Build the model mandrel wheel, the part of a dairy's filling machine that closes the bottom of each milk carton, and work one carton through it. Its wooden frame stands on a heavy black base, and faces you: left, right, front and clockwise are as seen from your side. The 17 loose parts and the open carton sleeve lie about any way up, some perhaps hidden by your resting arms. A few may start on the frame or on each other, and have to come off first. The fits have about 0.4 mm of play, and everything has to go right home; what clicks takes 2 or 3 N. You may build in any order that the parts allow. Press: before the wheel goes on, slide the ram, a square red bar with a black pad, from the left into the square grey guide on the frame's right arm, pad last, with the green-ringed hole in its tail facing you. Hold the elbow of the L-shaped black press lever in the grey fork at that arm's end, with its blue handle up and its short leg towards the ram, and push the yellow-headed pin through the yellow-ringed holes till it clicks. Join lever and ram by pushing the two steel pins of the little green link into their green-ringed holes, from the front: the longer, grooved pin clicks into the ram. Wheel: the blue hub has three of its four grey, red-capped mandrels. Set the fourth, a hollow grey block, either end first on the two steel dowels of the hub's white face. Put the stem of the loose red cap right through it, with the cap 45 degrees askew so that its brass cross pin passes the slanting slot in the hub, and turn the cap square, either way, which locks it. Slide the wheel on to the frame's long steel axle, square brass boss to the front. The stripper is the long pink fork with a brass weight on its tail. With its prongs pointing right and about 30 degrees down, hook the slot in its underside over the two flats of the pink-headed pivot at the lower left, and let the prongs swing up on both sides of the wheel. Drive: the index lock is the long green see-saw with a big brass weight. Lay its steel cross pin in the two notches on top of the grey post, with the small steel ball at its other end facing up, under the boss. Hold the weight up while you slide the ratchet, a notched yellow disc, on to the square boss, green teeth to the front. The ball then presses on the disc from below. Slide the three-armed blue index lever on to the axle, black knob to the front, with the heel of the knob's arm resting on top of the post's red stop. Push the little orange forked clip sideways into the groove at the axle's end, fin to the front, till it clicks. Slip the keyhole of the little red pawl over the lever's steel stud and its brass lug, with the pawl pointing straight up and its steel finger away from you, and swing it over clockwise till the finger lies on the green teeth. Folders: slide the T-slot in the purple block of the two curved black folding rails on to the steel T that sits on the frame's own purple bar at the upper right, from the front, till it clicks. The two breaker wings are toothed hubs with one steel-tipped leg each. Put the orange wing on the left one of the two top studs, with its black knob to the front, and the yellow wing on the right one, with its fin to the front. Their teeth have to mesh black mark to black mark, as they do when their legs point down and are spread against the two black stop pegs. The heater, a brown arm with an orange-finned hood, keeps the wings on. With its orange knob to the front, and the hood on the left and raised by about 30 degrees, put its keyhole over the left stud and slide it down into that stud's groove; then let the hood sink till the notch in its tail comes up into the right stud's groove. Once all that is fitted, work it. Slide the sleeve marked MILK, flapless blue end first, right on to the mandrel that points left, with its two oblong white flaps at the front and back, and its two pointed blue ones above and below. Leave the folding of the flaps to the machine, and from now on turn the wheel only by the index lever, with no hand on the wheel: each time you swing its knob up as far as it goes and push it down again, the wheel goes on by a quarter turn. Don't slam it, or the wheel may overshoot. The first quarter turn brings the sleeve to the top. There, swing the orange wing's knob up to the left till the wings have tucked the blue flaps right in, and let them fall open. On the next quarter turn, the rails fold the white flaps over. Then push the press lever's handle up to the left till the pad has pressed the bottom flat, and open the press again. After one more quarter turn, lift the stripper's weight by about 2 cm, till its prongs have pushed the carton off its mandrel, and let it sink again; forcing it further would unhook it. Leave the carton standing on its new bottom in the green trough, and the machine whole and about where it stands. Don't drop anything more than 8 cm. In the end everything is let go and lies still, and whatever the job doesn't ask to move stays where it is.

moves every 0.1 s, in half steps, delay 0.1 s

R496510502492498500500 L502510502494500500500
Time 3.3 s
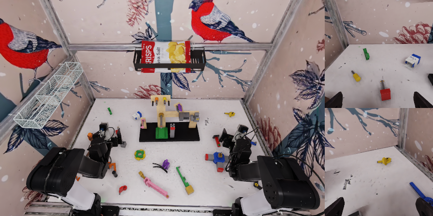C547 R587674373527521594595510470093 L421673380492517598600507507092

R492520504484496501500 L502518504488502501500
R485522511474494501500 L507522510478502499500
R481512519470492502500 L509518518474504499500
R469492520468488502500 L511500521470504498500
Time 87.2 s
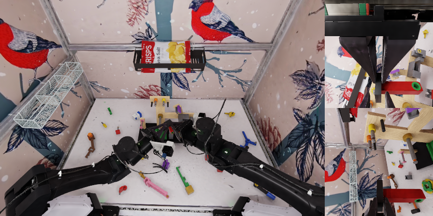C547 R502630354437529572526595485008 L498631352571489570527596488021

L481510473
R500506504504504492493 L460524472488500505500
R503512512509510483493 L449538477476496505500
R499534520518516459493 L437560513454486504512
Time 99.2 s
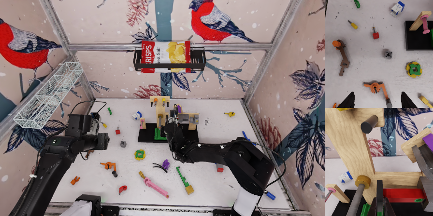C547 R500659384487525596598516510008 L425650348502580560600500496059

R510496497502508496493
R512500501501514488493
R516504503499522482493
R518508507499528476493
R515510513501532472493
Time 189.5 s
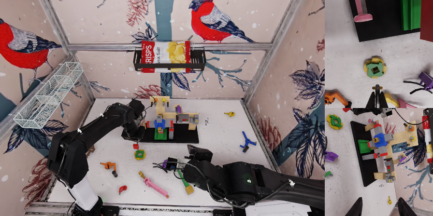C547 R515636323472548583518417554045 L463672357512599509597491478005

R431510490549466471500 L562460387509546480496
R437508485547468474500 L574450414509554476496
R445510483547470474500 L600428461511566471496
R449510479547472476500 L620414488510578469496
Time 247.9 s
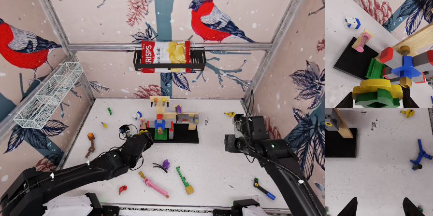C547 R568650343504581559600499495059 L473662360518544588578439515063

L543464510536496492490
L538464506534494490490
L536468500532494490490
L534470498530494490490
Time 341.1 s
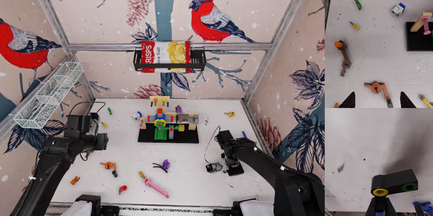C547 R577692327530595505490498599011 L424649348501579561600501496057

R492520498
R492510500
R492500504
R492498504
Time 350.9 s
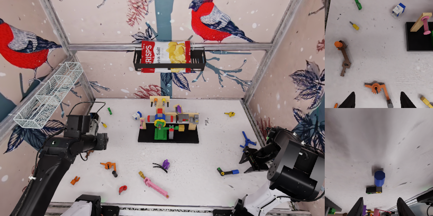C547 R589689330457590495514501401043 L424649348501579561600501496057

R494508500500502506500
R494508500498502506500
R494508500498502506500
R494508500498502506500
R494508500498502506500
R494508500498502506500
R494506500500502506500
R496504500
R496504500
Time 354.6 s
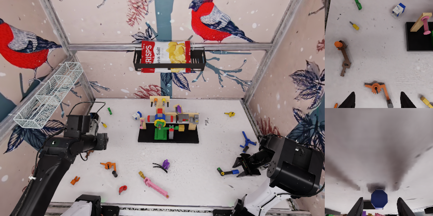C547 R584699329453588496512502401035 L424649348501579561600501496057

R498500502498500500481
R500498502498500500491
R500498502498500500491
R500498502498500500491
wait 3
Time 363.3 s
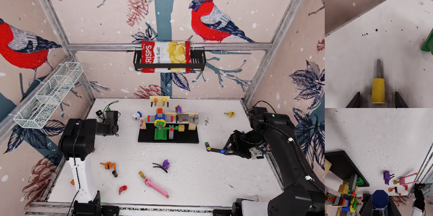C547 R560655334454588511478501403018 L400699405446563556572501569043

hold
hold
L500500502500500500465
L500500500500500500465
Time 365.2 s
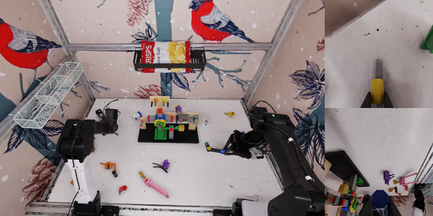C547 R560655334454588511478501403018 L401695403446565554573503568015

L574384416504496502490
L585396411508500500490
L591412411512506499490
L608436422516516495490
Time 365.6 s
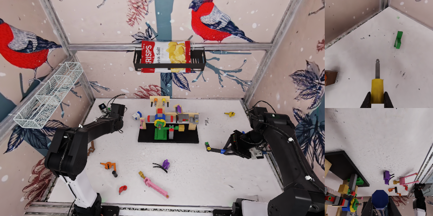C547 R560655334454588511478501403018 L416675396450562561576497565015

L623452433520524493490
L631458437524530491490
L633456439527532487490
L631448433531534482490
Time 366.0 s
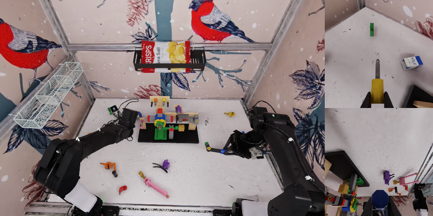C547 R560655334454588511478501403018 L439668387465558574586489549015

L629442431533534478490
L624440419533536474490
L620442414530536470490
L609444402528538468490
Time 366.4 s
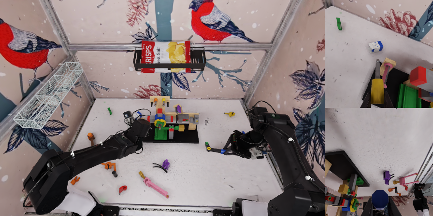C547 R560655334454588511478501403018 L463662375490549586594476525015

L603444396526538467490
L596448391522536463490
L592448393518536461490
L596456421510526461490
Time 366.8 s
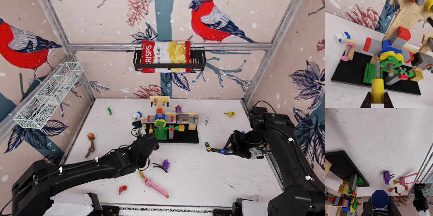C547 R560655334454588511478501403018 L482655358519539590592461497015

L602462451504516462490
L620476494496504464490
L639480521492498464490
L648492532490494464490
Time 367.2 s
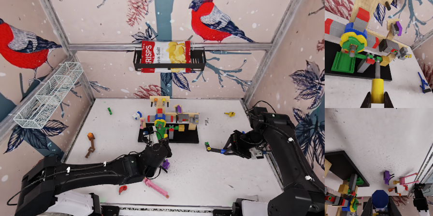C547 R560655334454588511478501403018 L501653351534535587585448487015

L648504530490494466490
L641524525488496469490
L637536521488496471490
L612538526491498474490
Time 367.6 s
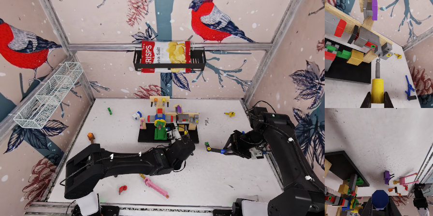C547 R560655334454588511478501403018 L525657358536536586578438493015

L592534531493498478490
L554516529495498484490
L530498528497498486490
R494498498 L513486515499500490490
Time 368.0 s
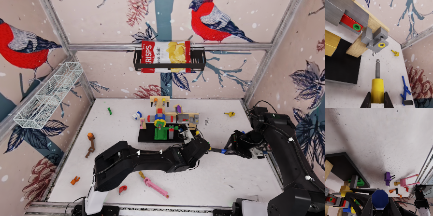C547 R561655334456589512477502403018 L538665362537537585575433496015

R490498493 L509486510499500490490
R492498492 L506490502500502494490
R494500494 L506496498
R494498494 L504496498
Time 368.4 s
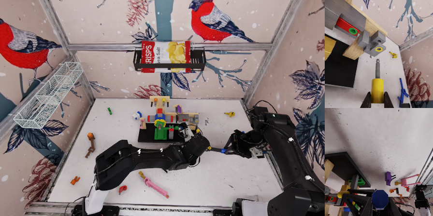C547 R561655335455588513477502403018 L539664364538536585573432496015

R494500494 L504496498
R494498494 L504496498
R494500494 L504496498
R494498494 L504496498
R494498494 L504496498
R494500494 L504496498
R494498494 L504496498
R494498494 L504496498
R494498494 L502496500
R494500494 L502496500
R494500494 L502496500
R494500494
R494500494 L502496500
R494500494 L500496500
R494500494 L500496502
R494500494
R496500494
R496500494 L502496500
R496500494
R496500494
R496500494 L502496500
R496500494 L502496500
R496500494 L500496500
R496500494
R496500494
R505490510506504500490
R515482527512510495490
R533454558526520493490
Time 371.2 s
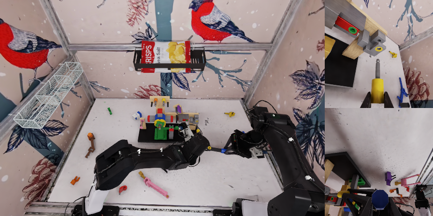C547 R561655335455588513477502403018 L539664364539536585572431496015

R553430587541530488490
R572400618559538483490 L498506498
R585380636571540480490 L496516494497500510490
R586388646581528472490 L494514494499500510490
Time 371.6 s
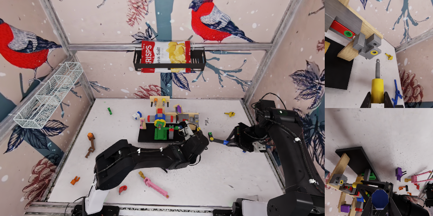C547 R564646342458586528469515406018 L540662365540533586569427496015

R580400650588514465490 L494512496498500508490
R552438649592492457490 L496512496498500508490
R532462647598476451490 L496512496498500508490
R513484630597468445490 L494512496498500508490
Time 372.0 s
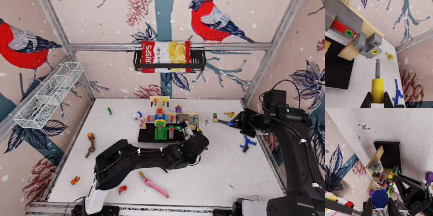C547 R569637358465576555471547417018 L540662365540533585569428496015

R500482620599464443490 L494512496498500508490
R499466604601468445490 L494512496498498508490
R499452592599472447490 L494512496498498508490
R502444576594480453490 L494512496498498508490
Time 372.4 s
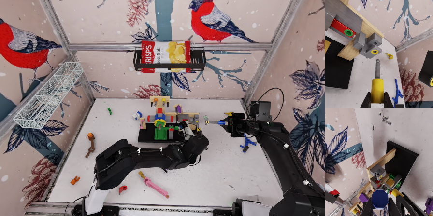C547 R563647368462563567499572431018 L540662365540533585569428496015

R501440564588484457490 L494512496498498508490
R507436554578490464490 L494512496498498508490
R510436546572494468490 L494510496500498506490
R512432541567498470490 L496506498
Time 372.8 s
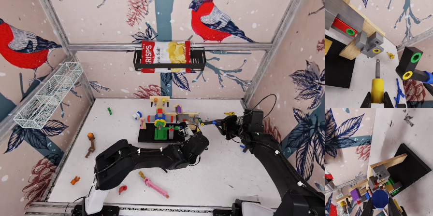C547 R558650372458551575518586452018 L540663365540535585570429496015

R514434535563500475490 L496502500
R514434531559502475490 L496502502
R516436529559504477490 L496502502
R513436525557504477490 L496502502
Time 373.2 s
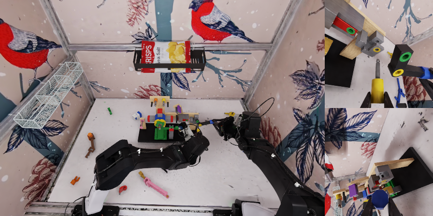C547 R556651373456543579528590467018 L540663364539535585570429496015

R513436523557504479490 L496502502
R513434523557504479490 L496502502
R513434521557504481490 L496502502
R516436529553506483490 L498504500
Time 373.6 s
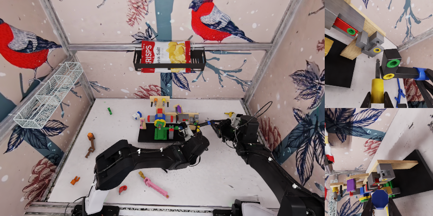C547 R553652372454537581535591479018 L540663364539535585571429496015

R518436537549508485490 L498504500
R523436547541510488490
R527446553536512490490
R528448545532514492490
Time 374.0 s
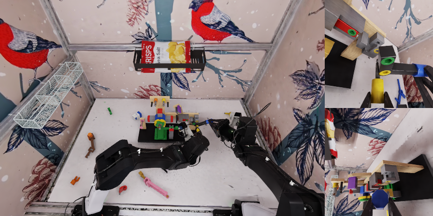C547 R552652374452532582539591487018 L539663365538534586571429497015

R528436539534514494490
R530428534534516494490
R530428532534516494490
R530430532534516494490
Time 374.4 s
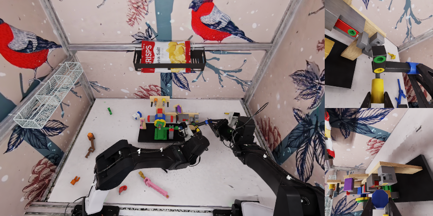C547 R551653375452533581540591487018 L539663365538535586571430497015

R530430532532516494490
R532430532532516494490
R532432532532516494490
R532432532532516494490
R532432532532516494490
R532432532532516494490
R532432532532516494490
R530434530532514494490
R523444525528512495490
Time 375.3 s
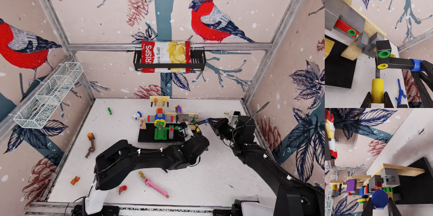C547 R552651376452530583540591490018 L539663365538535586571430496015

R517458517522510497490
R515468513516508497490
R513470511514506499490
R511472511514506499490
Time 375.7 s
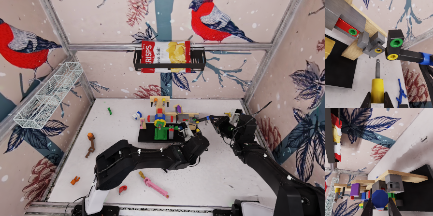C547 R553648377455527585541591493018 L539664365538535586571430497015

R511472511514504499490
R511470509514504499490
R511472509514504499490
R511470509514504499490
R511470509514504499490
R511472509514504499490
R511470509514504499490
R511472509514504499490
R511472511514504499490
R511472511514504499490
R511472511514506499490
R511470509514504499490
R511470509514504499490
R511470509514504499490
R511470509514504499490
R511470509514504499490
R511470509514504499490
R511470509514504499490
R511470509514504499490
R509472510514504499490
R506478508510504499490
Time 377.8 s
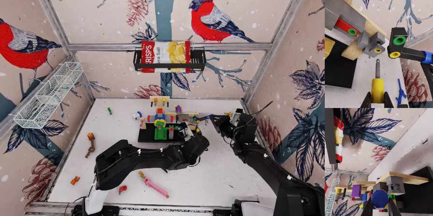C547 R554647378456525586541591495018 L539664365538535586571430496015

R504488504506502500490
R504492502
R504496502
R502496502
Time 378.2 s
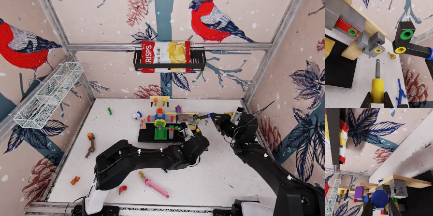C547 R554645379456523587542591497018 L539664365538535586571430496015

R502496502
R500496502
hold
hold
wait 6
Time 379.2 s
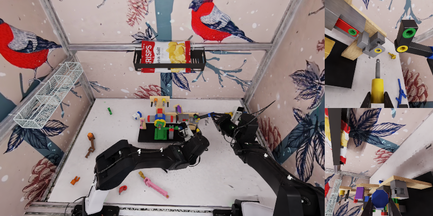C547 R554644379456522587542591498018 L539664365538535586571430496015

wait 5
R502500506502502500490
R505500512
R507502522
R507502524502504500490
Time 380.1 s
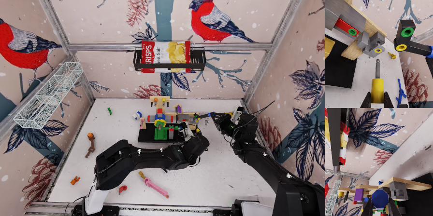C547 R555645380457522588542591498018 L539664365538535586571430496015

R507502524
R507500516
R503500514
R501498514
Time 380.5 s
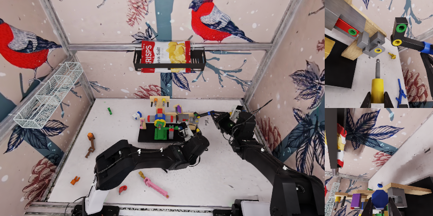C547 R555646383458522588542591497018 L539664365538535586571430496015

R499500516500500502490
R499502514
R496496508
R494492504
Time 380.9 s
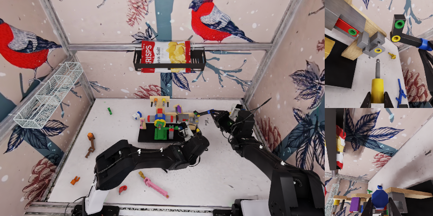C547 R555646386459522588542591497018 L539664365538535586571430496015

R496492502
R496496502
R496504498
R496506498
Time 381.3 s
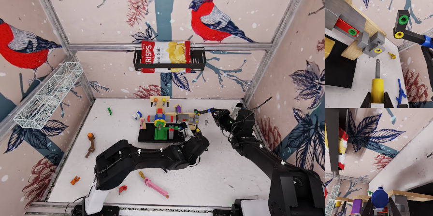C547 R556645386459520589542591498018 L539664365538535586571430496015

R496506498
R496506498
R496506498
R496506498
R496506498
R496506498
R496506498
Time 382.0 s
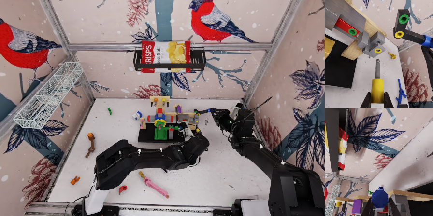C547 R556645386459520589542591498018 L539664365538535586571430496015

R498506498
R500506498
R500504498
R500506498
R502504498
R500504498
R500504498
R502504500
R502504500
R502504500
R502504498
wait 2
R500504500
R500506500
R498510498
R496516498
R496520498
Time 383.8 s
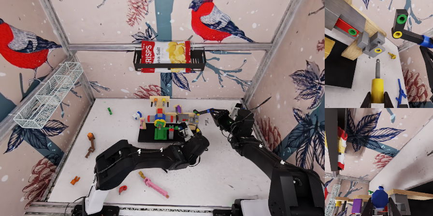C547 R555645386459521589541591498018 L539664365538535586571430496015

R498524496
R500526496
R500526494
R500524496
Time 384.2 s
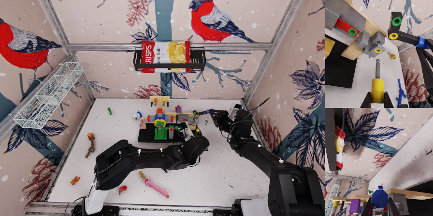C547 R555647387458522588541591497018 L539664365538535586571430496015

R500520496
R500516496
R500512494
R500512494
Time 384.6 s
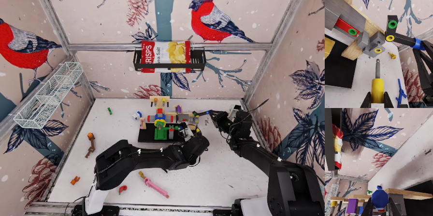C547 R555649387458521588541591497018 L539664365538535586571430496015

R500512494
R500512494
R500514494
R500514494
R500514494
R500514494
R500514494
R500510496
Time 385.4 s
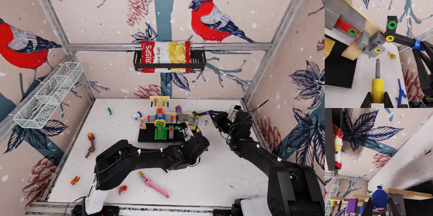C547 R555649386459521588541591497018 L539664365538535586571430496015

R500504498
hold
hold
hold
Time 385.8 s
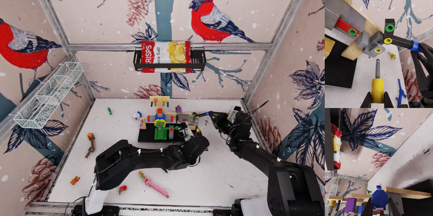C547 R555650386459521589541591497018 L539664365538535586571430496015

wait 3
R498504500
R498506498
R498506498
hold
hold
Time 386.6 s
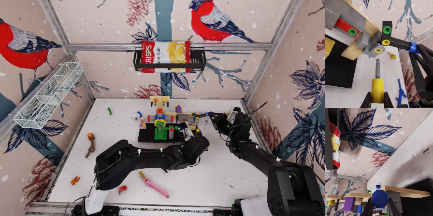C547 R554651386459522588541591497018 L539664365538535586571430496015

hold
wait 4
R500502502
hold
R500504500
